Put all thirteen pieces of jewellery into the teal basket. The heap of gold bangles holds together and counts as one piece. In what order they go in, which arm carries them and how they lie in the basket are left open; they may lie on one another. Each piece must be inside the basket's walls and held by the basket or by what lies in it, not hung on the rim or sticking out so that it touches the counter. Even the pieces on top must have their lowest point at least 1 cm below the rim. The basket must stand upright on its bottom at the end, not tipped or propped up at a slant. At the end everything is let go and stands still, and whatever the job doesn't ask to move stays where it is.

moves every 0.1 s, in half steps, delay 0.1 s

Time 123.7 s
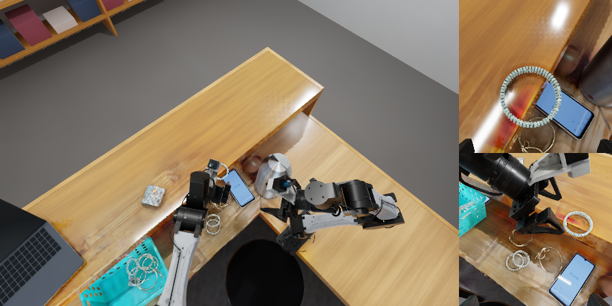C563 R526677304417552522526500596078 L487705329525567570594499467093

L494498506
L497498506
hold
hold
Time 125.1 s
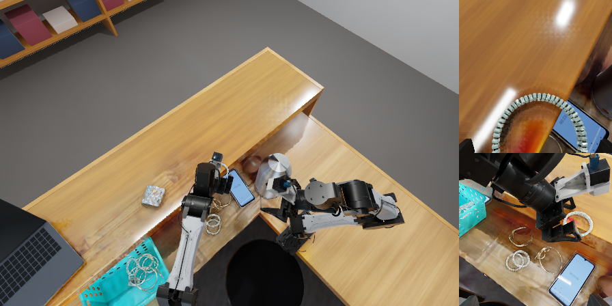C563 R526677304417552522526500596078 L489715341523568570595500469093

L508508514504500499495
L507506510501500499495
L506508506500500500490
L504508504500500500490
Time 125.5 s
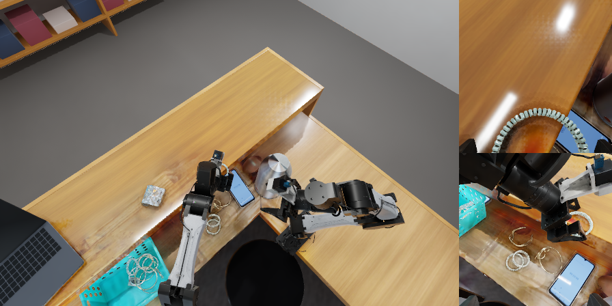C563 R526677304417552522526500596078 L490715343523566572595500469087

L504508501500500500490
L506508500500500500490
L506508500500500500490
L503508500499500501490
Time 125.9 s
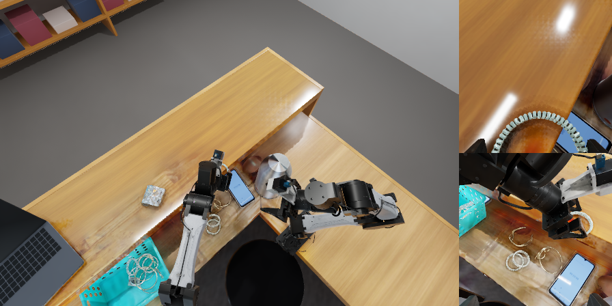C563 R526677304417552522526500596078 L490715343523565572595500469073

L500508500499500501490
L499508499497500500490
L499508499497500500490
L499506499497500500495
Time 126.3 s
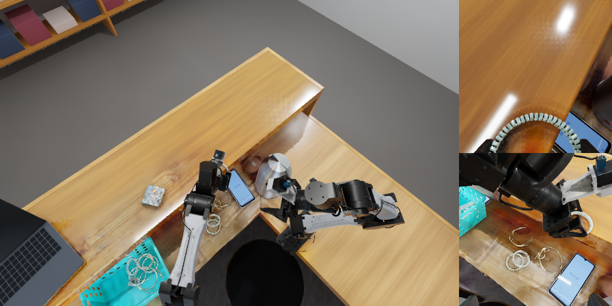C563 R526677304417552522526500596078 L490715344523565572595500469063

L499508499497500500495
L497484494497500500495
L495462489497500500505
L488444464
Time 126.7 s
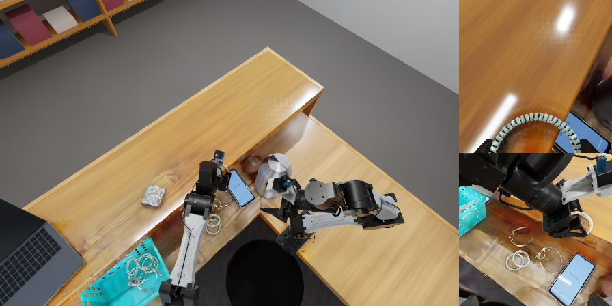C563 R526677304417552522526500596078 L490715344523566572595500469063

L481430440
L482438445
L488430456507500499500
L492434477510500499500
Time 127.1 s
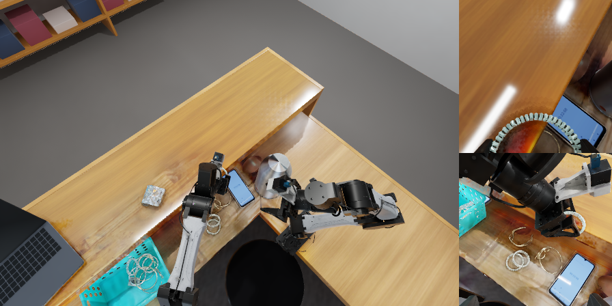C563 R526677304417552522526500596078 L489714339522569569595500469063

L492446486510500499500
L493450487510500499500
L493450487510500499500
L495452489510500499500
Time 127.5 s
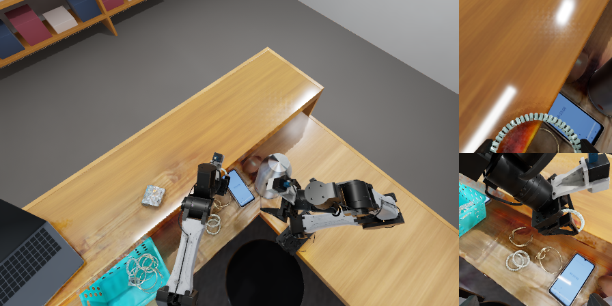C563 R526677304417552522526500596078 L489712337523569569595500469063

L494456494510500499500
L496474499
L497494503
L497504506
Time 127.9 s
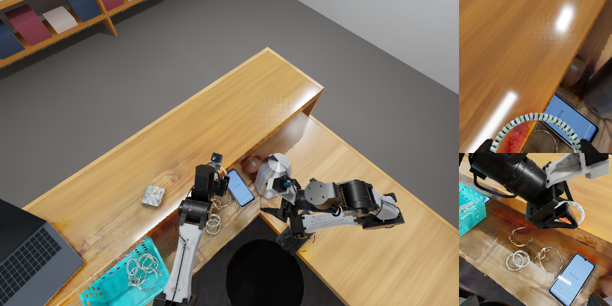C563 R526677304417552522526500596078 L489706336523566572595500469063

L499506504
L499506504
L500506506
L501506504
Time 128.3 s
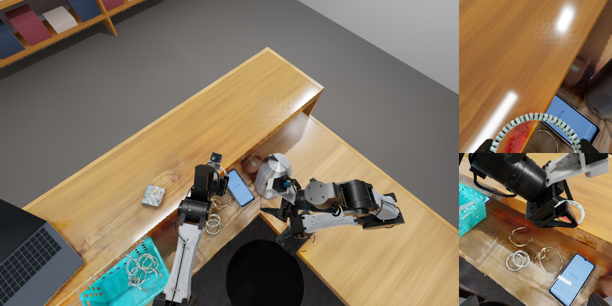C563 R526677304417552522526500596078 L488706336523566572595500470063

L500506503
L500506503
L500506503
L500508503
L488500476
L474490450497500500500
L468480436
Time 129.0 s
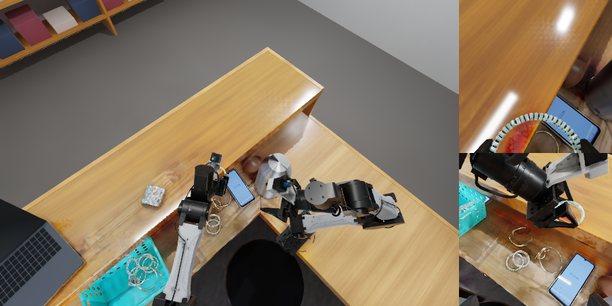C563 R526677304417552522526500596078 L488708335522567571595500470063

L464452429507500499500
L464448423511500497500
L463466419509502497500
L477476445509502497500
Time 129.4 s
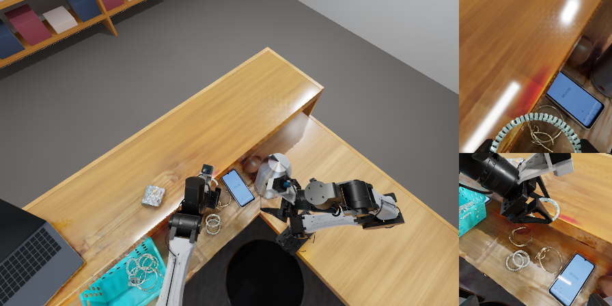C563 R526677304417552522526500596078 L480707323520569570596500473063

L477486450506504497500
L475496446506504497500
L467504429
L477490445506504497500
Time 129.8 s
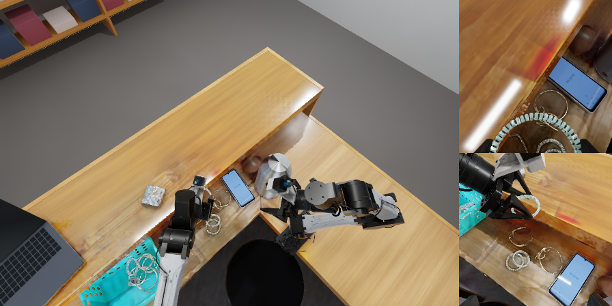C563 R526677304417552522526500596078 L474709314519569570597500474063

L477480447509504497500
L478486446509504497500
L467506429506504497500
L477500445503504497500
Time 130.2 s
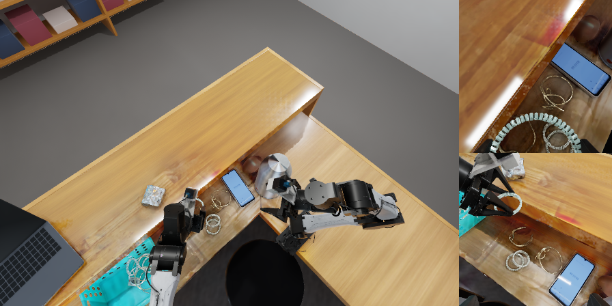C563 R526677304417552522526500596078 L468710304518568571597500475063

L477496447506506497500
L474500447506506497500
L464516432503506497500
L477508447503506497500
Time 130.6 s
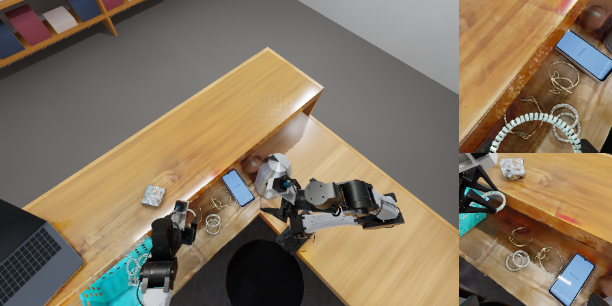C563 R526677304417552522526500596078 L461713295517568572597500477063

L478504452503508497500
L477508450503508497500
L463520436503506497500
L478512449503508497500
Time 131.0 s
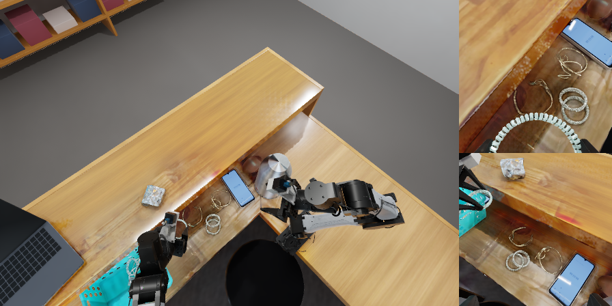C563 R526677304417552522526500596078 L453715287516568572598500478063

L479510453503510497500
L477512453503510497500
L463528439499508496500
L478520452499510496500
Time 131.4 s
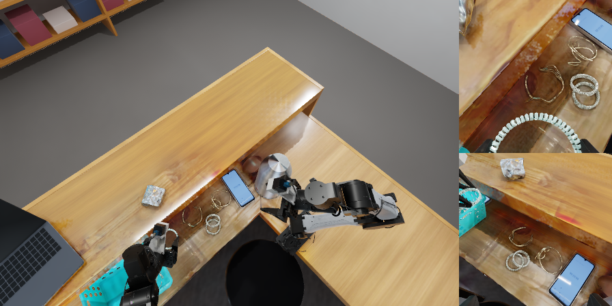C563 R526677304417552522526500596078 L445718279515567573598500480063

L484518452499512496500
L482522447500512494500
L468532436497510494500
L484524449497510494500
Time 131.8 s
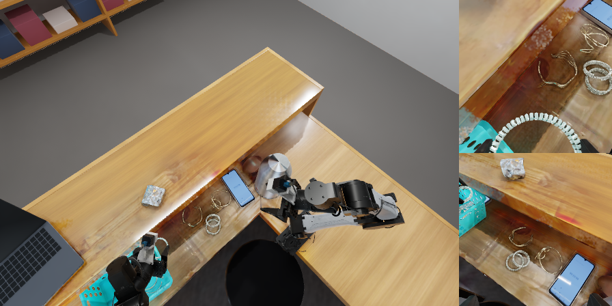C563 R526677304417552522526500596078 L436722272513567573598501482063

L491524453500514494500
L488530450502516493500
L474538439500512492500
L489526455499512493500
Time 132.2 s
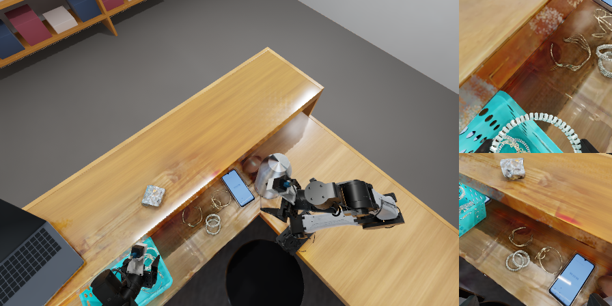C563 R526677304417552522526500596078 L428726265512567573598501483063

L496536465500516492500
L495552469499516490500
L482568464499512487500
L489578483502514490500
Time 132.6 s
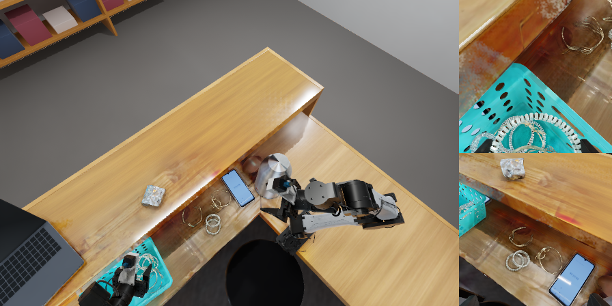C563 R526677304417552522526500596078 L421732258512568572598501482063

L500578506506516492500
L508562517509516494500
L505550523510514496500
L505538526511512497500
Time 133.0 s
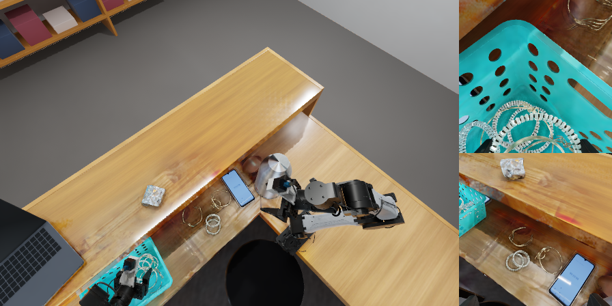C563 R526677304417552522526500596078 L419746257516569570598498479063

L507536524511510497500
L512530519509510494500
L514524517509510494500
L518518516507510493500
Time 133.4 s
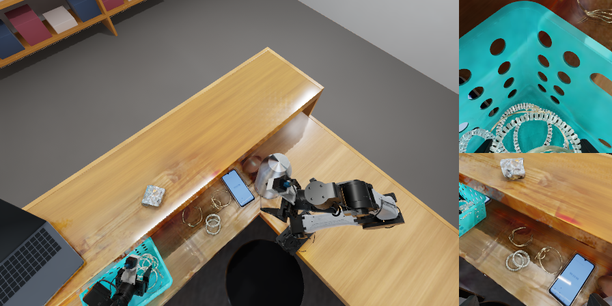C563 R526677304417552522526500596078 L416752259516568572597501478063

L522518514507510493500
L525518512506510492500
L524516510506510489500
L524518510506508489500
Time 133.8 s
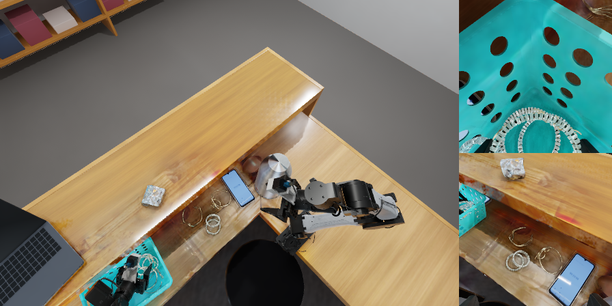C563 R526677304417552522526500596078 L415755261516567573597503476063

L525518509504508490500
L528514506503508489500
L527508505503508489514
L525504503503508489514
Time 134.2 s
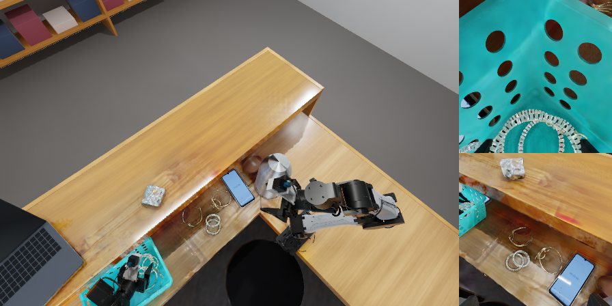C563 R526677304417552522526500596078 L415757261516566573597504476065

L527504502502508487510
L528506500502508487500
L528506500500508486500
L525504500500506489500
